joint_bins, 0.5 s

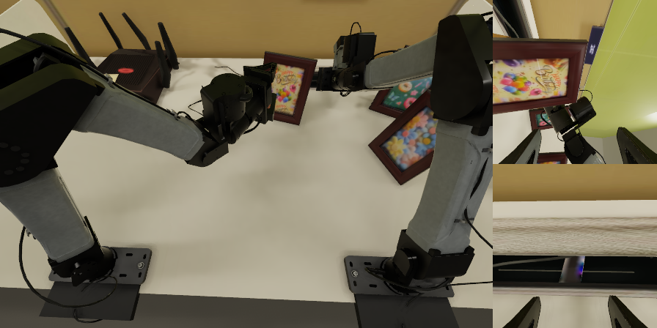R joints 6 126 80 9 3 4, 578 -255 50, 79 4 -61, 3 -100 -3, 65. L joints -48 110 52 57 -17 -98, 386 -49 184, 86 -51 -3, 9 10 99, 77. Camera -45 -9 509, 53 3 -85, 4 -100 -1

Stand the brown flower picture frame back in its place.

126 70 117 69 117 124 183 128 128 128 128 128 128 213
